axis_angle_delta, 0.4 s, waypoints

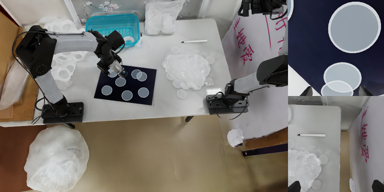R 268 -442 319, 47 2 -88, 3 -100 0, 95. L 210 162 36, 6 -5 -100, -70 71 -8, 62. Camera -286 13 872, 37 -1 -93, -6 -100 -1

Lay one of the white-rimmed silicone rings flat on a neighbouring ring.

right position: 0.0 0.0 0.0
left position: -1.3 1.3 -0.4; rotation: 0.70 0.71 0.09 2.5; gripper: 6.1
